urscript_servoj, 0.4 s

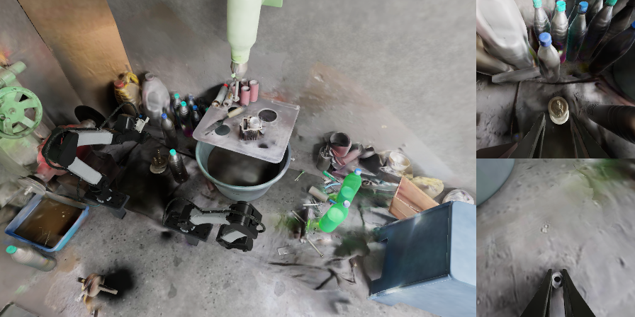R joints -86 150 28 55 -35 -53, 115 -464 16, 60 -27 -75, -44 -90 -2, 17. L joints -6 79 35 0 1 4, 361 183 288, 72 -8 -69, -15 -99 -4, 36. Camera -377 -610 1354, 56 21 -80, 34 -94 -1
servoj([-1.5020, 2.6258, 0.4934, 0.9547, -0.6173, -0.9189]) # right
rq_move(210) # right
servoj([-0.1000, 1.3730, 0.6185, -0.0070, 0.0122, 0.0668]) # left
rq_move(156) # left

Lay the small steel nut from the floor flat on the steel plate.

servoj([-1.5347, 2.5038, 0.4334, 0.8865, -0.6283, -0.9531]) # right
rq_move(255) # right
rq_move(153) # left
